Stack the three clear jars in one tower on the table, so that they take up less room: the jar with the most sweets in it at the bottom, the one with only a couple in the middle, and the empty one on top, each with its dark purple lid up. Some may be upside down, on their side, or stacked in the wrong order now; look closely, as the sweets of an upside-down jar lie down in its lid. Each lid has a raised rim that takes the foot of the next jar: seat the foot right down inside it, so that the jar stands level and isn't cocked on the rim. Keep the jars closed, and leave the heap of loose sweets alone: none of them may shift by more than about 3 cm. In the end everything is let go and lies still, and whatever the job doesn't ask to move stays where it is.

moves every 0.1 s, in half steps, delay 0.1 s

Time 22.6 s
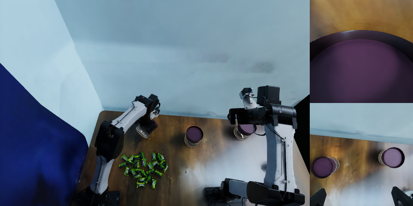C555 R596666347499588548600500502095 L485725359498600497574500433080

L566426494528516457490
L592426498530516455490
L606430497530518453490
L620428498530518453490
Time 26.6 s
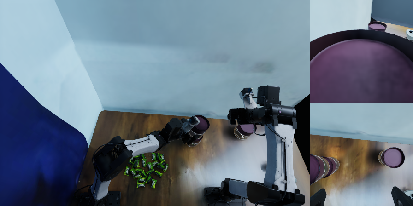C555 R596666347499588548600500502095 L556703349586535536539499408080

L502490502
L500492502
hold
hold
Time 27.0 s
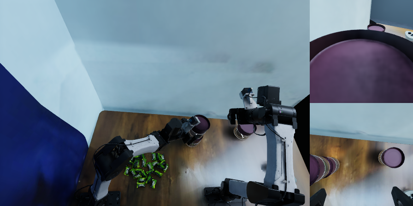C555 R596666347499588548600500502095 L557703349587533536538500408080

hold
L500504500502498500490
L500508498502500498490
L500514498
L498520500502498498490
L500522500
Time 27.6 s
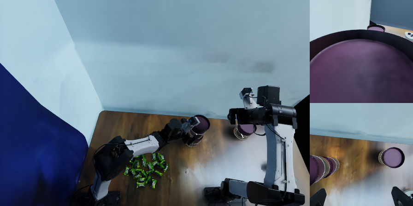C555 R596666347499588548600500502095 L557703349588531536538501408080

L500520500
L500516502
L500514502
L498512502
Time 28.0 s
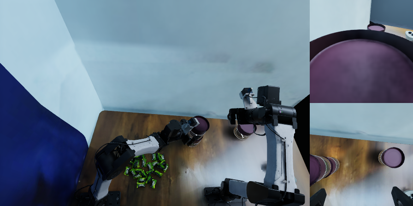C555 R596666347499588548600500502095 L557705349588531536538501408080

L498514502
L498512502
L498512502
L498512502
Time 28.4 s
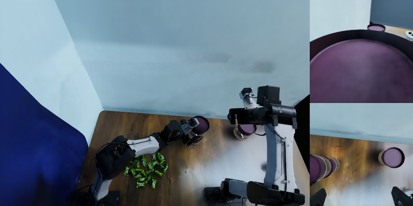C555 R596666347499588548600500502095 L557705349588530537538501408080

L498510502
L498510502
L498508500
L498504500
hold
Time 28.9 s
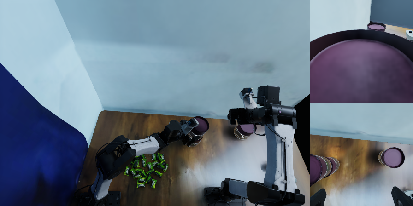C555 R596666347499588548600500502095 L557706349588531537538501408080

hold
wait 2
L504498498
L504498496502500498490
L506498496
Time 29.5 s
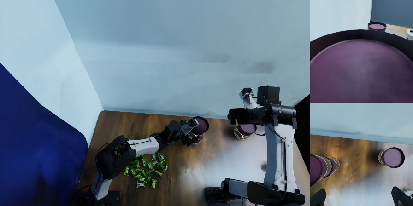C555 R596666347499588548600500502095 L557707349588531537539501408080

L506500499
L506502501
L506504505
L506500505
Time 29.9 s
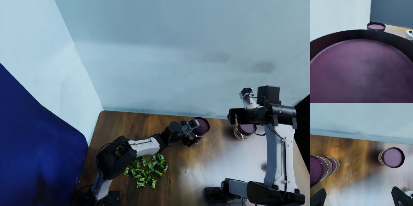C555 R596666347499588548600500502095 L557707349588530537538501408080

L508496505
L508498505
L508500505
L506502503502500496490
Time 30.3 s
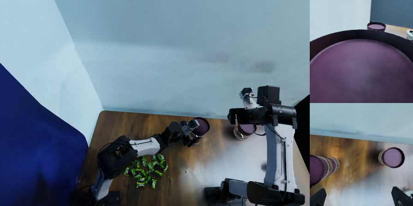C555 R596666347499588548600500502095 L558707349588530537539502408080

L504502504501500494490
L502502502503500492490
L500504500503500492490
L498504500503500490490
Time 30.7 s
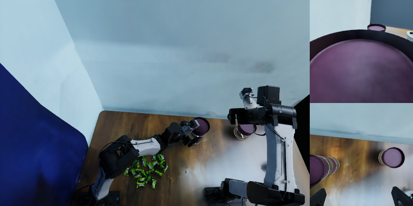C555 R596666347499588548600500502095 L558708349589527538539502408080

L498504500503500490490
L496504500503500490490
L496504500501500490490
L496504502501500490490
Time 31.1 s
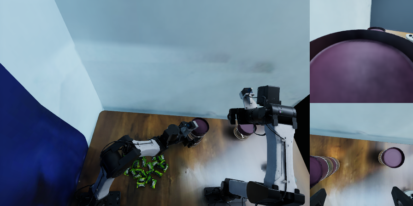C555 R596666347499588548600500502095 L558708349590521539539503408080

L496504502501500490490
L496504500501500492490
L496504498
L496504500
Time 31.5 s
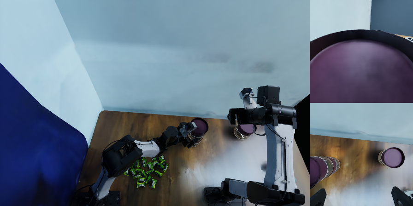C555 R596666347499588548600500502095 L558708349591516539539503408080

L496504502
L496504502
L498504500
L500504500
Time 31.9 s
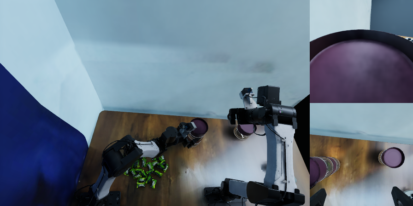C555 R596666347499588548600500502095 L558708349591515539539503408080

L500504498
L500504498
L500504498
L500504498
L500504500
L500504498
L500504500
L500504500
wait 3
